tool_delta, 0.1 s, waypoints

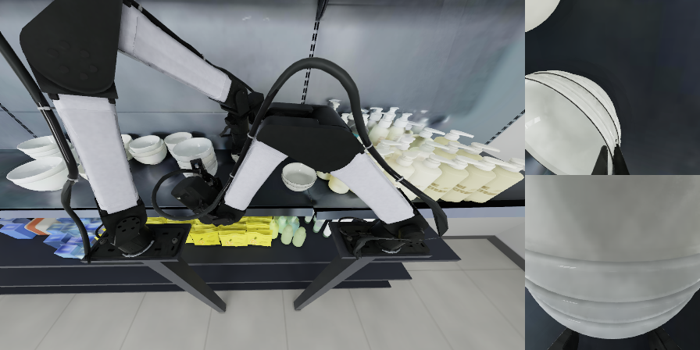R -202 374 376, -39 26 88, 91 -3 41, 53. L -68 330 477, 0 95 32, 0 32 -95, 3. Camera 394, 1 67 75, 100 -1 0

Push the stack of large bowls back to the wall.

R511520544484501506499 L500500500500500501498
